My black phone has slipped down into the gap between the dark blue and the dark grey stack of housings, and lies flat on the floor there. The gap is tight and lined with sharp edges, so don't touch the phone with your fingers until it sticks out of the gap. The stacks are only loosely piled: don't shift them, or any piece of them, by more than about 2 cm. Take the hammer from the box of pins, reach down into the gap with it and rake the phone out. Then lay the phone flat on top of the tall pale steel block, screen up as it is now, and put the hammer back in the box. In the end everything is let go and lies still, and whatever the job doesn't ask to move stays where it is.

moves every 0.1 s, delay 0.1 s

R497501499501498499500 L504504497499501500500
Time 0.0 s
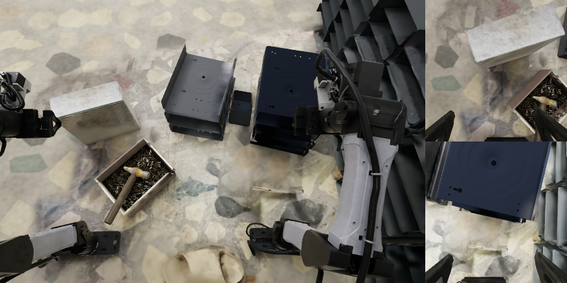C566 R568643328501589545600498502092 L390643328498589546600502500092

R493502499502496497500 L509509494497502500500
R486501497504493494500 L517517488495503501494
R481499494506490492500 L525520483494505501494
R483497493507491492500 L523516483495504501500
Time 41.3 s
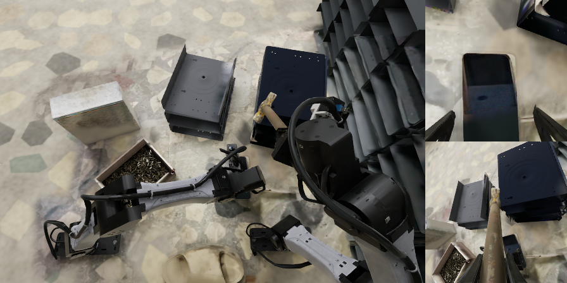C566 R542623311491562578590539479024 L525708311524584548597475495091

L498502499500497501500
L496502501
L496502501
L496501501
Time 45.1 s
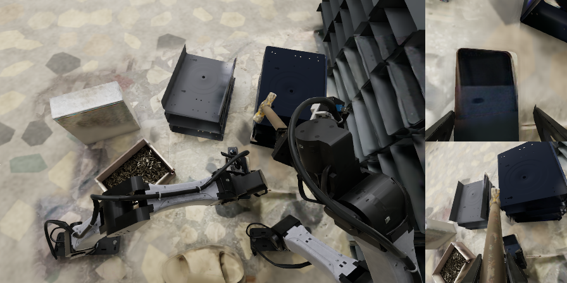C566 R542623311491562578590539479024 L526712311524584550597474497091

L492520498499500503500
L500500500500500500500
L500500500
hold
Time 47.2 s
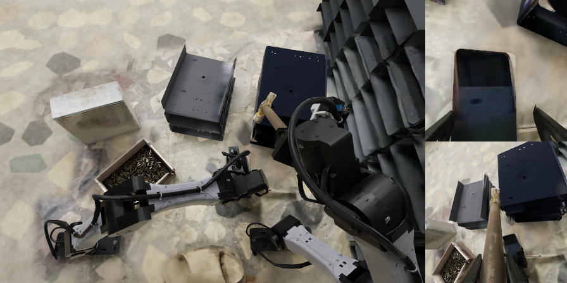C566 R542623311491562578590539479024 L527712312525583550596473497091

L492524497497501503500
L490526497497501504500
L489529496497501505500
L488532496497501506500
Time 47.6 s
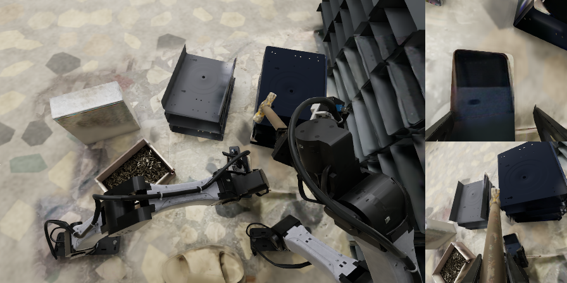C566 R542623311491562578590539479024 L529711312527582551596471497091

L500500500500500500500
L500500500
hold
hold
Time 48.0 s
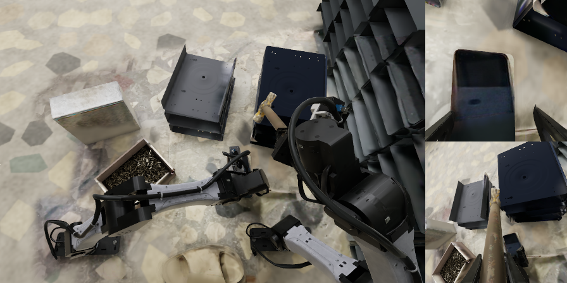C566 R542623311491562578590539479024 L529711312526581552596471497091

hold
L500498501
L500495501
L501493500
L500493500499501500500
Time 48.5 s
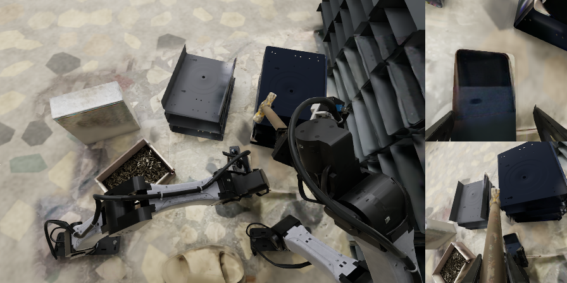C566 R542623311491562578590539479024 L528711312526582552596472497091

L497495500499501501500
L496498500498501502500
L496499499497502502500
L497499499497502502500
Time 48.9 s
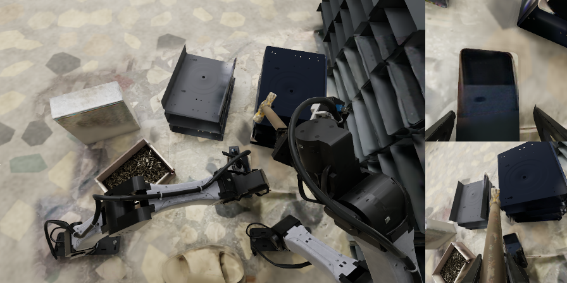C566 R542623311491562578590539479024 L527711312523583550597475497091

L498502500
L500503501
L500505502
L500508502
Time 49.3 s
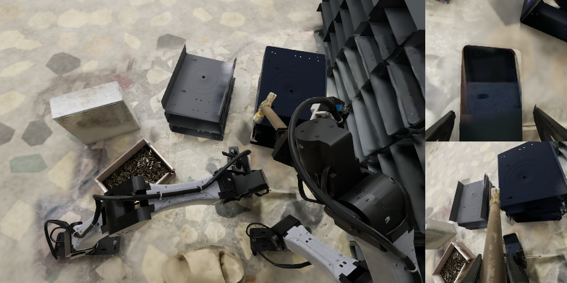C566 R542623311491562578590539479024 L526712311522584549597476497091

L499510502
L498511502
L497513501
L495516501
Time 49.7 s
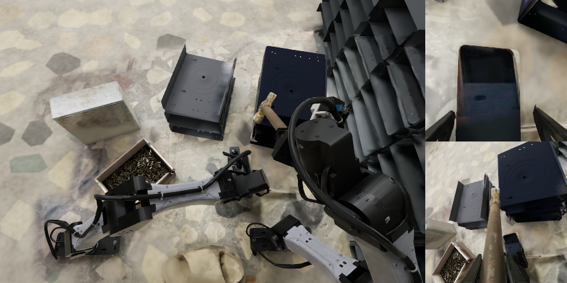C566 R542623311491562578590539479024 L528712312524583550597474497091

L494518501498501503500
L492522500498501504500
L492524500498501504500
L491526500498501504500
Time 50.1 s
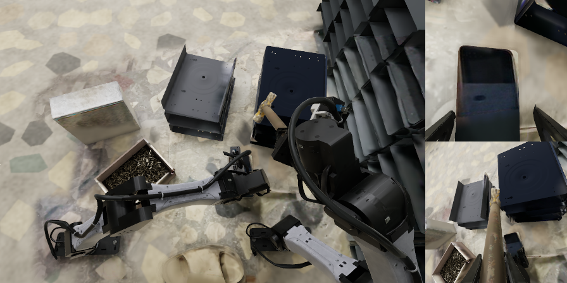C566 R542623311491562578590539479024 L529712312526582551596472496091

L500500500500500500500
L500500500
hold
L502499501
